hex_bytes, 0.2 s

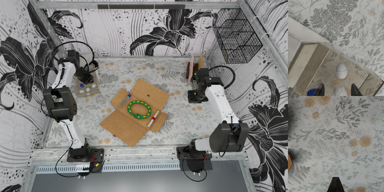R 299 783 423, 0 98 17, 100 0 3, 0. L -333 806 584, 20 94 28, 73 5 -68, 36. Camera 936, 1 87 50, 100 -2 0

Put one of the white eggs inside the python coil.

800800800800800800FFF8068027FD7F17FF8019D5
